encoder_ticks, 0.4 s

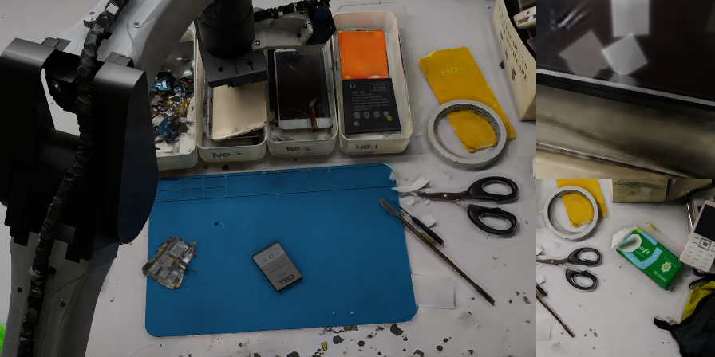R joints -14 76 99 -84 -7 -12, 272 -277 322, 48 0 -87, 0 -100 0, 93. L joints -18 144 130 -71 -2 59, 486 79 46, 11 1 -99, -97 -23 -11, 0. Camera -4 5 704, 48 4 -88, 1 -100 -4
1894,2918,3177,1087,1974,1908,93,1846,3683,3533,1240,2025,2721,0

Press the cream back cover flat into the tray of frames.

1894,2918,3177,1087,1974,1908,93,1831,3678,3574,1221,2079,2756,0
